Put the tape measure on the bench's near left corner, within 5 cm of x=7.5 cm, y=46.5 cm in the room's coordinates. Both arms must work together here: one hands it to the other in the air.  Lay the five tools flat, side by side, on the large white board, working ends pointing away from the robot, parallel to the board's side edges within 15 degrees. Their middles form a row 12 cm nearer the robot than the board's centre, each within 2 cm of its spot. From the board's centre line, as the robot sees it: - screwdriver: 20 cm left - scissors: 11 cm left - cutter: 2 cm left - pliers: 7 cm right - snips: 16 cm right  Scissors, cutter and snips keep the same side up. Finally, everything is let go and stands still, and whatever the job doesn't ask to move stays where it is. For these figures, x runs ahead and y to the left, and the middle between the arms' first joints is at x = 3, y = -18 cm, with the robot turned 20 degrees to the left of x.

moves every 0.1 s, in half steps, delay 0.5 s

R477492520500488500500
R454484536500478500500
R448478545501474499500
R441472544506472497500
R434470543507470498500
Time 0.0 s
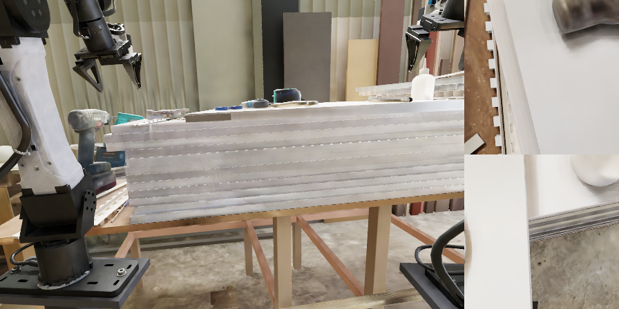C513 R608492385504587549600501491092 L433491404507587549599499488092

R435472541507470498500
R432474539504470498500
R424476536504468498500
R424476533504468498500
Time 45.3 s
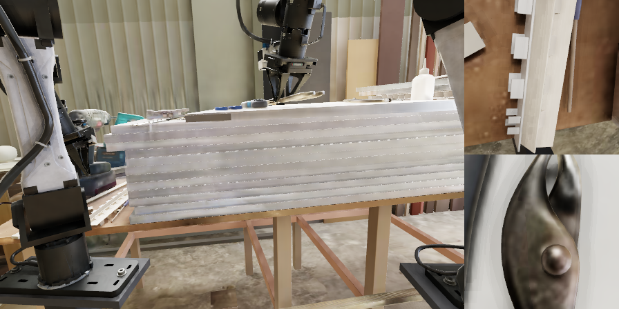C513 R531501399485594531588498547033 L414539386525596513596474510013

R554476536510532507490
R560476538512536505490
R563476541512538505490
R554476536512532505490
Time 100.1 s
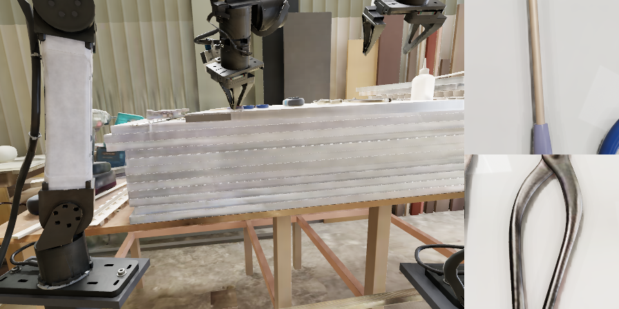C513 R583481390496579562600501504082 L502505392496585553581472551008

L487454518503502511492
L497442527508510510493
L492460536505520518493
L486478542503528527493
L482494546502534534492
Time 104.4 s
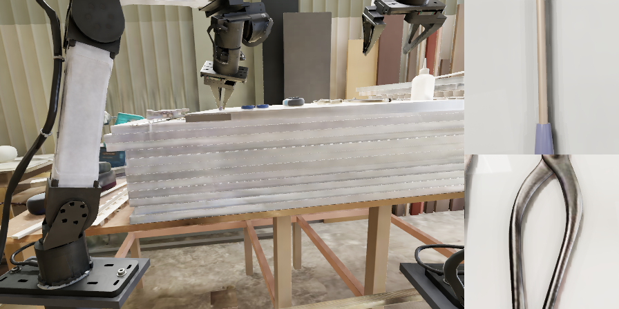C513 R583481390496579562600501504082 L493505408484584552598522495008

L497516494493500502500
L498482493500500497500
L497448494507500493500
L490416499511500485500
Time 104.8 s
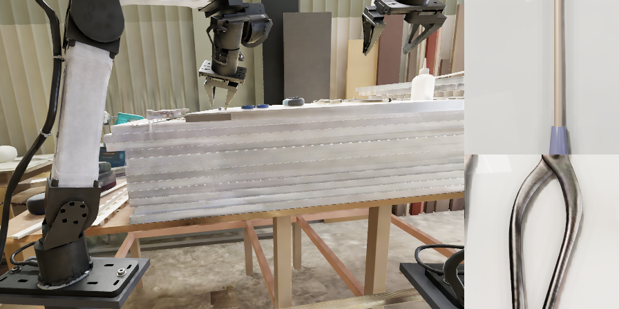C513 R583481390496579562600501504082 L492504409482583553597524496029

L486396509515500481500
L455422513506500484500
L434452519499500489500
L424472512492502490500
L421470501494506489500
L418470493494510486500
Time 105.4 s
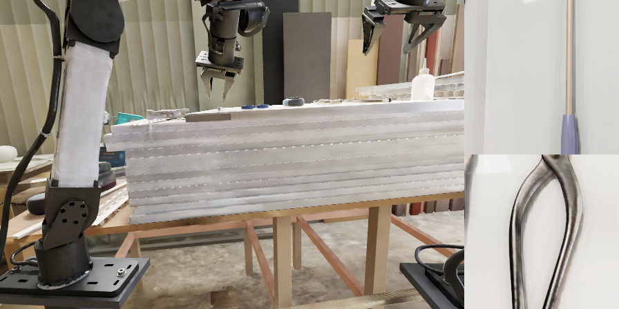C513 R583481390496579562600501504082 L490495408485582555598520497029

L420474490494512489500
L423476484495514487500
L428480481497514489500
L429480476498514487500
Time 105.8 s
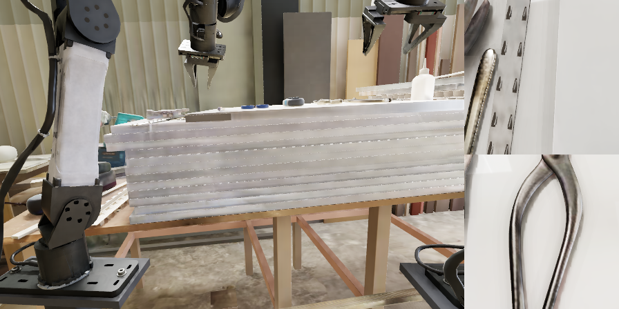C513 R583481390496579562600501504082 L478490412486584552599516501029

L431478472501516487500
L433476469504518487500
L440476467505518488500
L465482473505518491500
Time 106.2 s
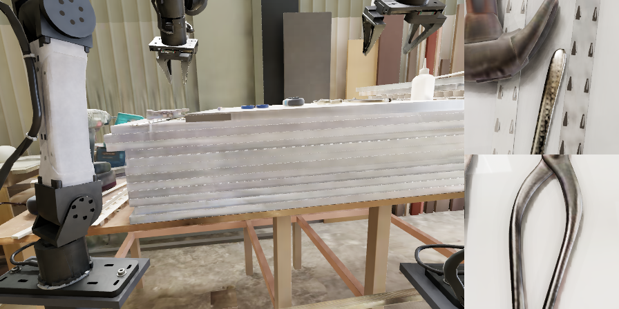C513 R583481390496579562600501504082 L463488412491586550599510500029

L478484474507518493500
L482486475507516493500
L479486476510514492500
L483484477511512494500
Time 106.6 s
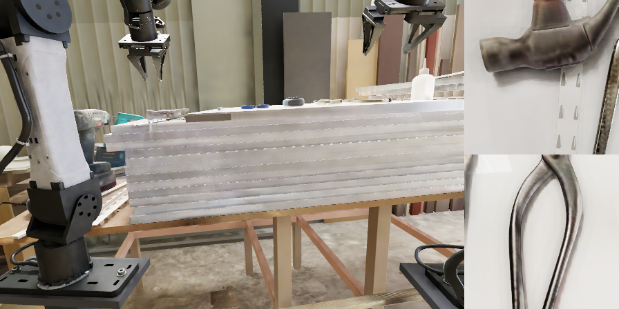C513 R583481390496579562600501504082 L449485409496587550600505499029

L489484476508512494500
L493486480507510495500
L494488483507510495500
L494490483507508495500
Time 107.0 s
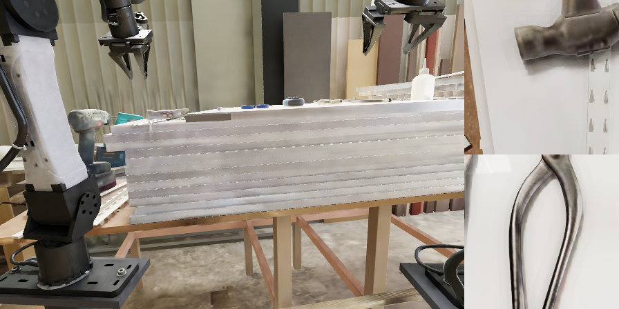C513 R583481390496579562600501504082 L443484406500586552600503495029

L494488483507508495500
L495488485508508497500
L499490489506508497500
L505490491506508497500
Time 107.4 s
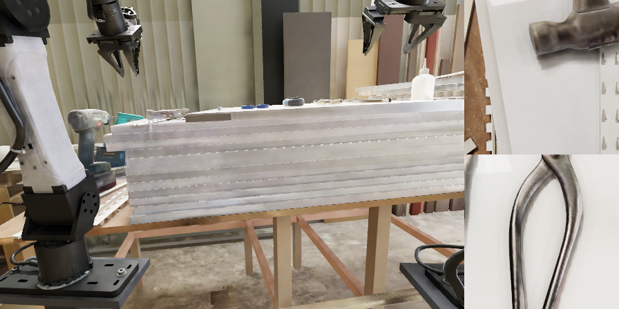C513 R583481390496579562600501504082 L439483404503584554600501493029

L507492493506506497500
L507492493504504498500
L507492493504504498500
L507490493504504498500
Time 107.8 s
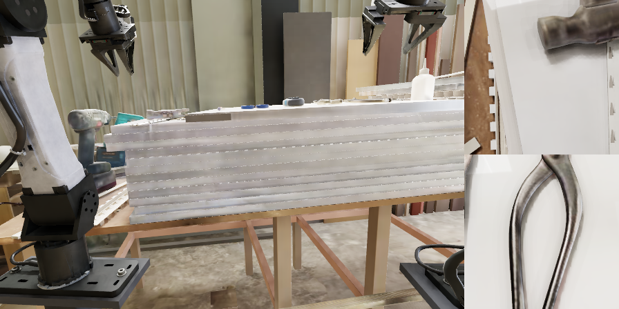C513 R583481390496579562600501504082 L437482403504584555600501492029

L507490493504504498500
L505490491504504498500
L507490493504504498500
L505490494506504497500
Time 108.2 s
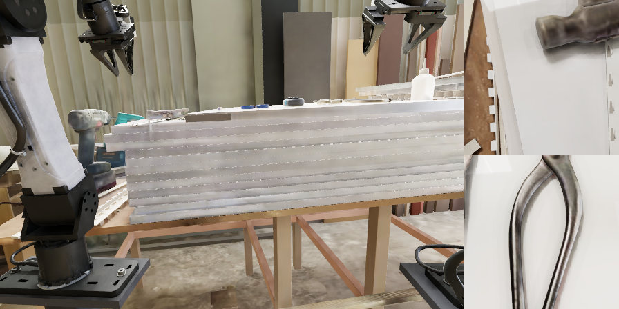C513 R583481390496579562600501504082 L437482403505583555600501491029

L507490493506504497500
L507490493506504497500
L504490493
L504490493
L505490491
L507490493
L507490493
L507490493
L507490493
L507492493
L505492494
L504496496
hold
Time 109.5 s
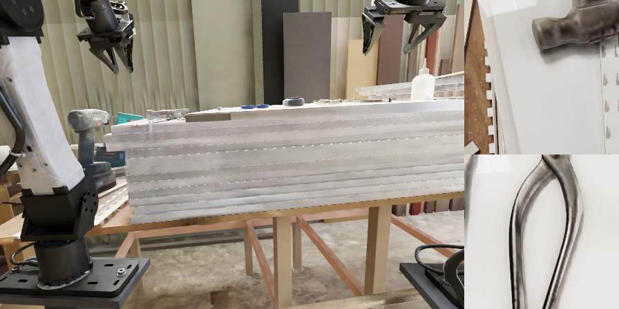C513 R583481390496579562600501504082 L438481402506582557599500490029

done
